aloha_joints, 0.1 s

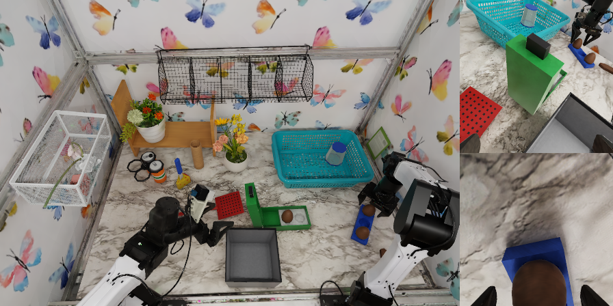R joints -23 108 76 -59 1 22, 306 -447 45, -1 1 -100, -73 -68 0, 65. L joints -30 47 30 -7 29 -6, 214 91 203, 46 -81 -36, -78 -56 28, 91. Camera -132 63 886, 65 -1 -76, -2 -100 -1
[-0.517, 0.821, 0.529, -0.125, 0.513, -0.104, 0.99, -0.395, 1.878, 1.332, -1.022, 0.010, 0.376, 0.71]

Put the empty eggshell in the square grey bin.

[-0.520, 0.809, 0.529, -0.125, 0.513, -0.102, 1.00, -0.395, 1.880, 1.300, -0.989, 0.010, 0.377, 0.71]
